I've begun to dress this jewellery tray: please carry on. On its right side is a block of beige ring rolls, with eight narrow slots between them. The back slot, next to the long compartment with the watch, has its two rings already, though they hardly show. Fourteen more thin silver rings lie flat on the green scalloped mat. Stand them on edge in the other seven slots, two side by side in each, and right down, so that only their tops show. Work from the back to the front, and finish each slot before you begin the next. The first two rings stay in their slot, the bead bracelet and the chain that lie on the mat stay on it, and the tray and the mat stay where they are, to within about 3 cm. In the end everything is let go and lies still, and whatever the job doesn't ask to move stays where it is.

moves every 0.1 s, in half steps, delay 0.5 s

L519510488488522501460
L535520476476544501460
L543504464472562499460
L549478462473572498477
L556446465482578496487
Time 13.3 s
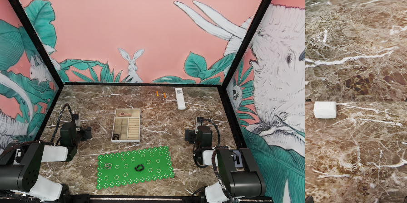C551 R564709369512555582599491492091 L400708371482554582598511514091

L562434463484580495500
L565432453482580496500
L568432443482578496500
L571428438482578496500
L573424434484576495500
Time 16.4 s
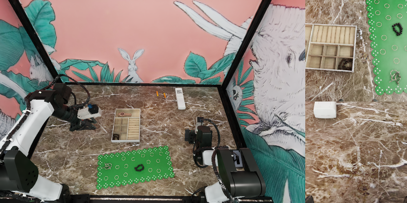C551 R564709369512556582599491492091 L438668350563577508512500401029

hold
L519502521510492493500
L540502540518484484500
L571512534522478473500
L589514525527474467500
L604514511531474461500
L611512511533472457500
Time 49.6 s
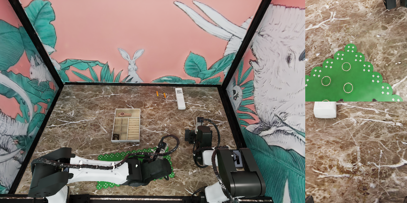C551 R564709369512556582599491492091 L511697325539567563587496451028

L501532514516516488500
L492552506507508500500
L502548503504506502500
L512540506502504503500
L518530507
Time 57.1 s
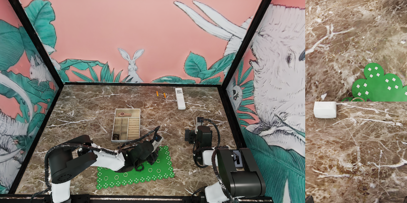C551 R564709369512556582599491492091 L509712346555561557573498432018

L439488522445484517500
L439496519442484519500
L439508519441482518500
L437514520439480519500
L439510522441478515500
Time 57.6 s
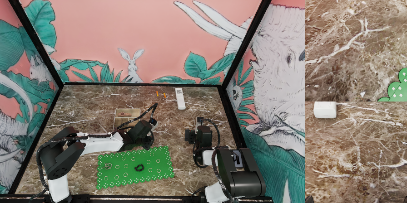C551 R564709369512556582599491492091 L498708357541581542580490441018

L444502525441478512500
L448500527443476508500
L449502529442474506500
L453508528447476503500
L456510528453476501500
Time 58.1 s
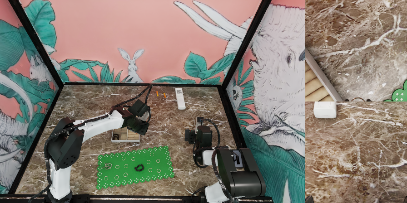C551 R564709369512556582599491492091 L490704365531593522587481455018

L462516526462480499500
L471516527468482497500
L479520521478486497500
L483522518482488496500
L487524510486492498500
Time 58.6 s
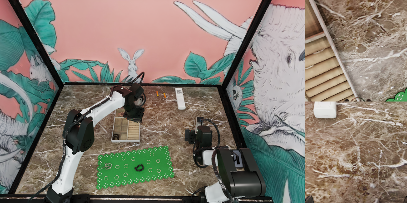C551 R564709369512556582599491492091 L483703377527596500593474476018

L493522513492494499500
L492528506492496499500
L492534499488496501500
L490534497488496501500
L489534496488496501500
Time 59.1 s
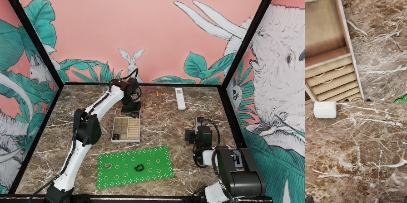C551 R564709369512556582599491492091 L479706385529595492595470488018

L489526496490496500500
L490518497493496500500
L490518497493496500500
L490518497493496500500
L490516497493496500500
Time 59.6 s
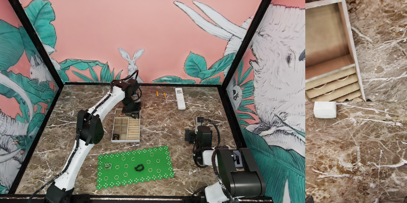C551 R564709369512556582599491492091 L479710386529595490595470489018

L490518497493496500500
L490516497493496500500
L493514498494498499500
L499508498
L502502499
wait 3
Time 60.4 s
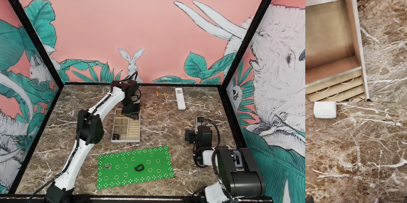C551 R564709369512556582599491492091 L478712386528595487595470491018

L500506500498500501500
L498516497
L499518496497500502500
L499514496
hold
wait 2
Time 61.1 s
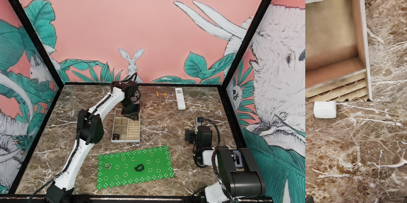C551 R564709369512556582599491492091 L478714385529595486595470492018

hold
L501502502
L501504502500500500500
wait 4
L500500500500500500514
L500500500500500500506
L496498501
L490498503502500506500
L488486501
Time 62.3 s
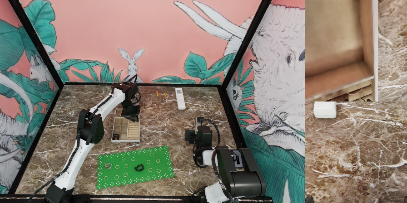C551 R564709369512556582599491492091 L477716384528595484595471493018

L487472503504498502500
L486466498
L486462495
L486462495
L488462497
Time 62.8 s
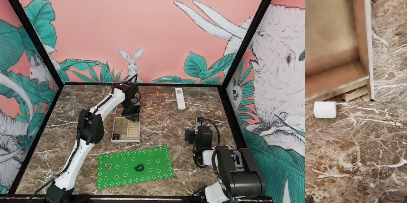C551 R564709369512556582599491492091 L478716384530594484595469493024

L489462498
L490462500
L490462500
L490462500
L491462502506500501500
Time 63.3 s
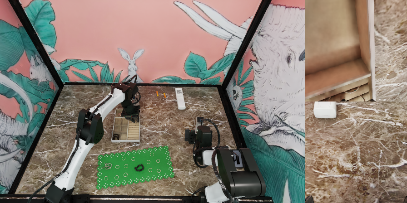C551 R564709369512556582599491492091 L478716384529594483595469493024

L492468503
L494482502
L497496502
hold
hold
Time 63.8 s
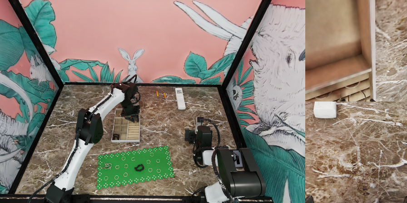C551 R564709369512556582599491492091 L477714383529594484595470493024

L503504500
hold
L503504500
hold
hold
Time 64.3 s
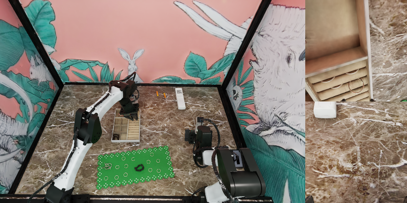C551 R564709369512556582599491492091 L476711384529595485595470493024

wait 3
L506502491498502501483
L510504480497504502483
L509508473494506505492
L505514466491506504500
L504516469491504504500
L501518474491504504500
L503508490
L502508496498500501500
L503508500
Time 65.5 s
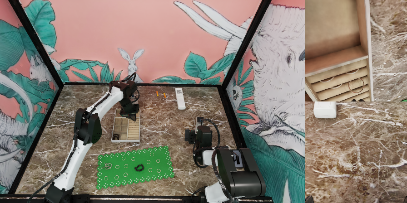C551 R564709369512556582599491492091 L477711383528595484595471493004

L502510503
L502512506500500500500
L499518506
L499526498
L500526497
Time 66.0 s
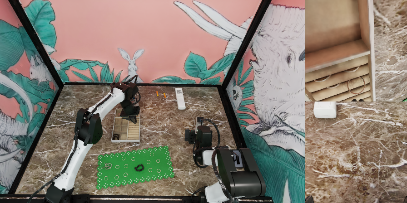C551 R564709369512556582599491492091 L477713380526595481596472493004

L500528493495500504500
L498528491495500504500
L498528491494500505500
L499520496
L499516498
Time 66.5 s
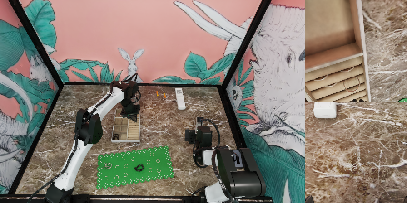C551 R564709369512556582599491492091 L478711382528595484595471492004

L499510498
L499506498
L499506498
L499504498
L499504498
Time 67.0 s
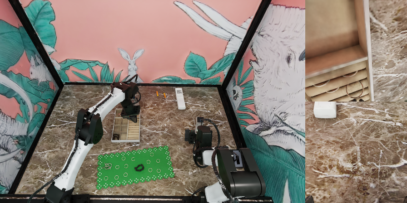C551 R564709369512556582599491492091 L477713382527595482596472492004

L499504498
L497504500
L499504498
L499504498
L499504498
L497504500
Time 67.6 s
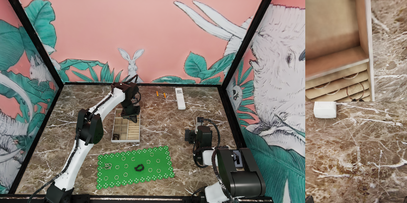C551 R564709369512556582599491492091 L477714382527595482596472492004

L498504501
L498506501
L498506501
L500506503
L500506503
L498506501
L501506502
L501506502
L500506500
L498506501
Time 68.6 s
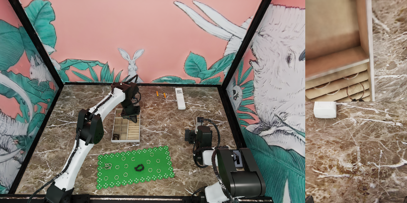C551 R564709369512556582599491492091 L477714382526595482596472493004

L498506501
L501504502
L501504502
L500504500
L500504503
L500504503502500499500
L498504504
L500504503
L500504503
L501504502
L501504502
L501504502
L501504502
L501504502
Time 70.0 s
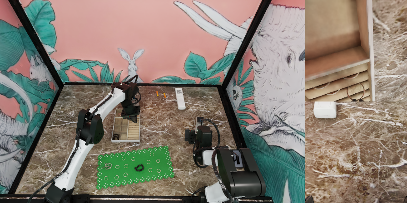C551 R564709369512556582599491492091 L477714382526595481596472493004

L501504502
L501504502
L501504502
L501504502
L501504502
L501504502
L504498505503500498500
L504492509505500496500
L503492508
L505492506
L505492506
L505492506
L505492506
L505492506
L505492506
L505492506
L505492506
L505492506
L505492506
L505492506
L505492506
L506496508
L506498511
L506498511
L507498510
L507498510
L507498510
L506498511
L506498511
L506498511
L507498510
L507498510
L507498510
L506498511
L506498511
L507498510
L507496512508500497500
L509496516509500496500
L510494520511500494500
L513492523511500494500
L511492522511500494500
L511492522511500494500
L511492522511500494500
L511492522511500494500
L511492522511500494500
L511492522511500494500
L511492522511500494500
L511492522511500494500
L510492520511500494500
L510492520511500494500
L510492520511500494500
L512492519511500494500
L512492519509500496500
L511492517509500496500
L509492518509500496500
L508492517508500494500
L507492512506500495500
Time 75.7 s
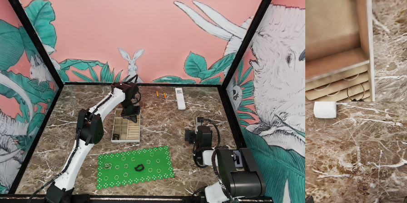C551 R564709369512556582599491492091 L477714382527595482596472493004

L506492508504500495500
L502490493
L495488481493500500500
L494488479491500502500
L494488482493500500500
L496486485
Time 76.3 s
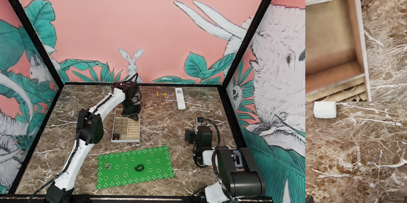C551 R564709369512556582599491492091 L479715386529595489595470491004

L500486490
L501486494
L502484499
L503484500
L503484500
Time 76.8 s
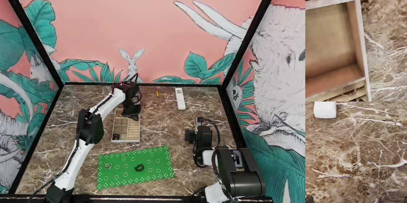C551 R564709369512556582599491492091 L479715386528595488595470491004

L500474503
L498462507505500496500
L498456504508500497500
L499454506509500496500
L497462500508500497500
L497476492504500499500
L494498482497502502500
L497508480495502504500
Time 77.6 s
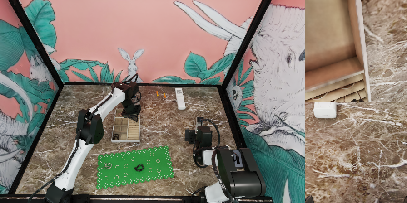C551 R564709369512556582599491492091 L479714384529595486595470492004

L500512487
L500510490500502503500
L504502502
L509496508507502500500
L507494510507502500500
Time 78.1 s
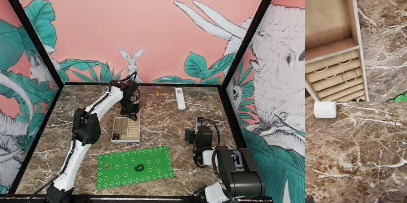C551 R564709369512556582599491492091 L477708381529595485595470492004

L507494510506502498500
L506494511506500498500
L506494511507500500500
L506494511507500500500
L504494509
